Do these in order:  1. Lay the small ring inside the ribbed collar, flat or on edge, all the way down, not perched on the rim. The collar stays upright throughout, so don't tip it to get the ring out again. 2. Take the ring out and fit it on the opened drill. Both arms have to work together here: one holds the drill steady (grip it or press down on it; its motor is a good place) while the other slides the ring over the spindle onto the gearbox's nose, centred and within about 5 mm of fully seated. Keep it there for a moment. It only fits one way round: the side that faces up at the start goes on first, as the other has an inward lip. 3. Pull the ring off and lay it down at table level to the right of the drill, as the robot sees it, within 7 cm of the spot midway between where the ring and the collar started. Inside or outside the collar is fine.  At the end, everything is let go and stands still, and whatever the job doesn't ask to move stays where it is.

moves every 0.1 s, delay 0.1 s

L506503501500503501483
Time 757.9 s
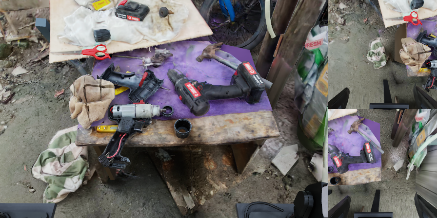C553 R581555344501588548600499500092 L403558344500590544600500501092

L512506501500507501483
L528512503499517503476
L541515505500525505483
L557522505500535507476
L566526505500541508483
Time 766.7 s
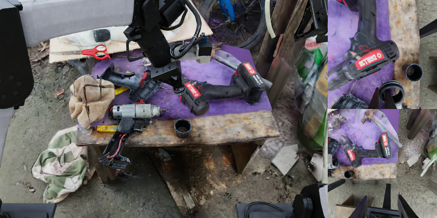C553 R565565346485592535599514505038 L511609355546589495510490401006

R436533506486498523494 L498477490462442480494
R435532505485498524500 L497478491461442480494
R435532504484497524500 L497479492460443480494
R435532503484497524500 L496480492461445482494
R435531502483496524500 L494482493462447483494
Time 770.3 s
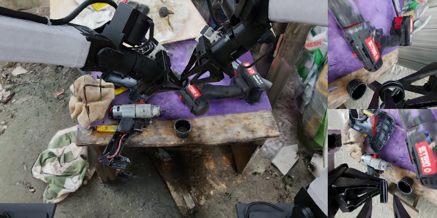C553 R514598351435576499576565501028 L511604351575564515565424502006

R502502501
R501502501
R502501501
R502501501
hold
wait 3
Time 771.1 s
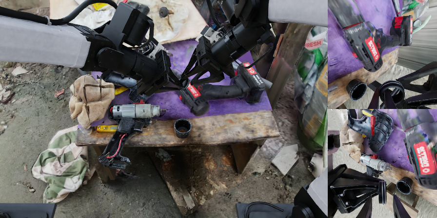C553 R514599351435576499576565501028 L511604351575564515565424502006

hold
R500500500501500500472
R500500500501500500472
R499499500500500501490
R500499500500500501490
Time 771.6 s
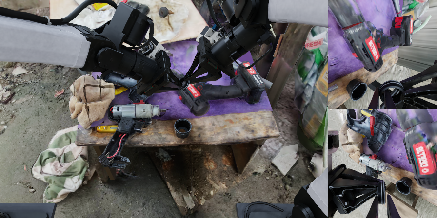C553 R514599351436577499577564501011 L510604351575564515565424502006

R500499500500500500490
hold
hold
L500500500501501500514
L500500500501500500509
L500500500500500500505
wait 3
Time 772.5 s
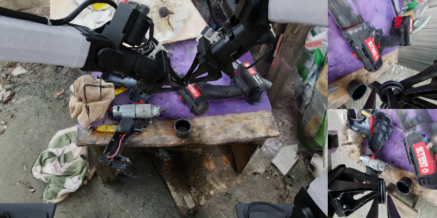C553 R514599351436577499577564501011 L511604351575564515565424502015

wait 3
L496497499
L493494498
L484488496501500501500
L476482496503499502500
R499499500501500499490 L468484497509498506500
R499500499501500498490 L463490501515496510500
R498501492502501491490 L453499503523492518500
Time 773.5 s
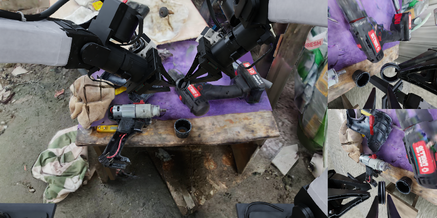C553 R514599351436577499577564501010 L504599347573566516567426499015

R498503486503502484490 L444505505529489524500
R499506478505503473490 L437508506534487528485
R502507474508505465490 L435510507537486531485
R504513476509507463490 L441514509535486530500
R507517483511508464490 L445518510531486528500
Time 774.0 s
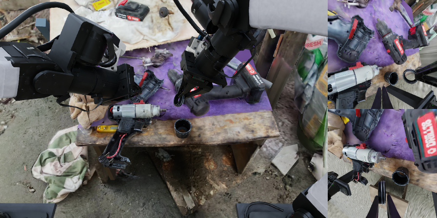C553 R510603340460591497591540505010 L484601344552570548584449483000

R511517494511509472490 L456522510522488522500
R511518500509509478490 L465523508516491518500
R512517505506508486490 L478516508510493512500
R510515504503505490490 L486512506506495508500
R509511503502504494490 L491507505503496505500
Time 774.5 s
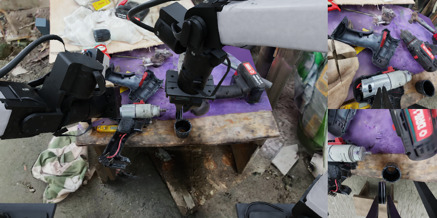C553 R510608335486599507599513502010 L472608345534564569594470481000

R507509502501502496490 L493508503501497505500
R505508500501501496490 L494508503501498505500
R505507500501501496490 L494508503500498504500
R505507500501501497490 L495508502500498504500
R504506500 L495507502500498504500
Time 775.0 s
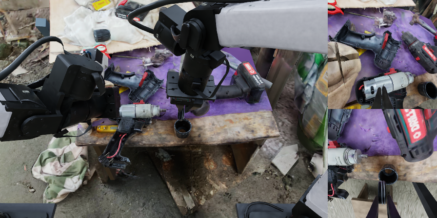C553 R511609336489599508599511501011 L472608345533564570594472481000

R503504500 L495506502500498503500
R501502500 L497503502
L498502501
hold
hold
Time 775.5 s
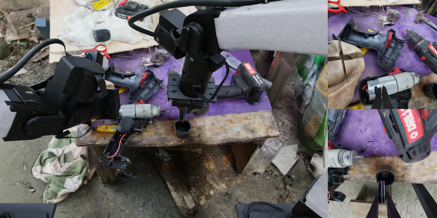C553 R512610336491599509600509500011 L471610346530565570595475483000

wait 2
R500502499499500499490
R500504499498500499490
R501511498496500498490
R501516498495500497490
R500520498495500496490
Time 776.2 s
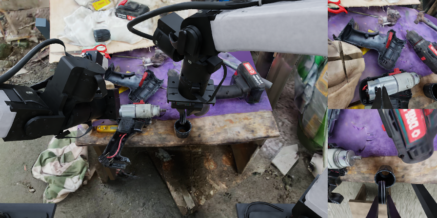C553 R512613335493600506600507500011 L470610346529565570595475483000

R500520499495500497490
R500516499496500498490
R500513499497500498490
R500511500497500498490
R499510500497500499490
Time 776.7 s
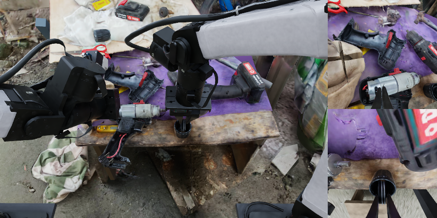C553 R512621335498600501600502500011 L470610346529565570595475483000

R499508500498500499490
R498506501
R498506501498500500490
R499507500
R499505500
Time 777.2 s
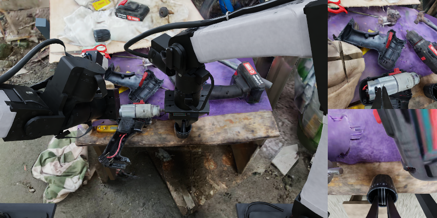C553 R512624335501600498600499500011 L470610346529565570595475483000

hold
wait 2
R499501500499500500514
R499501500499500500510
R499501500499500500507
R499497501
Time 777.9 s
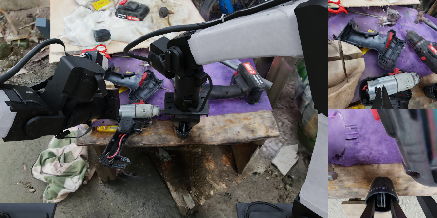C553 R512626335502600497600498500021 L470610346529565570595475483000

R499496502
R499496502
R499496502
R499496502
R499496502
R498496502
R498496502
R498496502
R499497501
R499498501
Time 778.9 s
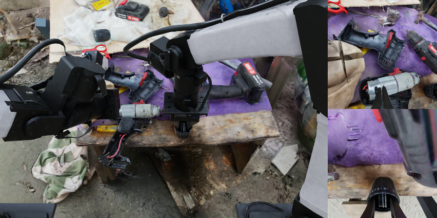C553 R512626335501600497600499500020 L470610346529565570595475483000

R500498501
hold
hold
hold
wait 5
R500500500500500500480
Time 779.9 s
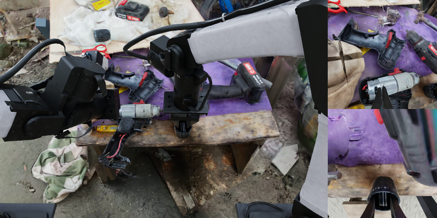C553 R512625335501600498600499500020 L471610346530565570595475483000

R500500500500500500480
R500500500500500500490
R500500500500500500490
R500500500500500500490
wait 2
R500497500
R500494500501500501490
R499485500503500503490
R500478500505500504490
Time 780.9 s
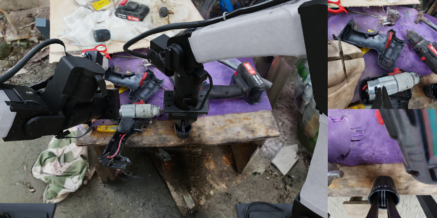C553 R512624336500600499600500500011 L471610346530565570595475483000

R501473499505500505490
R502472499505500505490
R503478498504500503490
R503484498503500503490
R513495499502500501490
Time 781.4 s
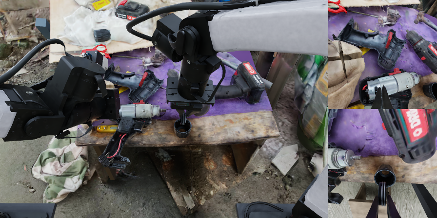C553 R512612335492600507600508500011 L471610346530565570595475483000

R524503499
R538513497500500497490
R544519496499499495490
R536518495499499495490
R527519496498498495490
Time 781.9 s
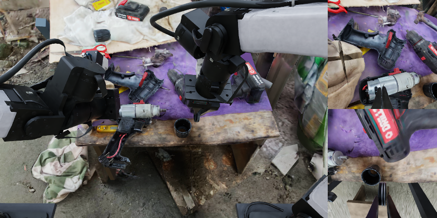C553 R522611336491599509600509498011 L471610346530565570595475483000

R522521496497498495490
R518527496495498494490
R513529495494499493490
R509528494493499493490
R509530493492499493490
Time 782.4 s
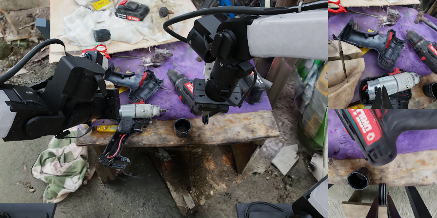C553 R526615336493599508600507500011 L471610346530565570595475483000

R508528493493500493490
R508527494494500494490
R508526494494500494490
R508523493494500494490
R506522492494500494490
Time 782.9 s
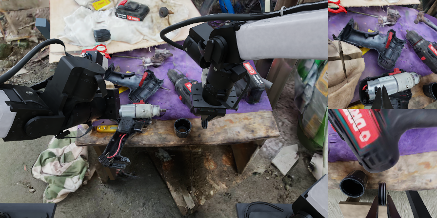C553 R526620336495600504600505500011 L471610346530565570595475483000

R504521493495500494490
R503520494495500495490
R504518495496501495490
R503515496497500496490
R503513496497500496490
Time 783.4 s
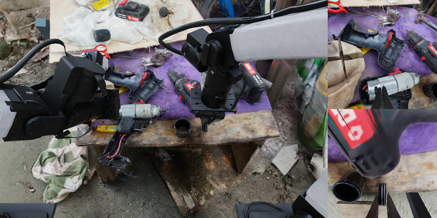C553 R527622336497600501600503500011 L471610346530565570595475483000

R503513496497500496490
R503513496497500496490
R503512496498500496490
R503510497499500497490
R503506497
R504505496
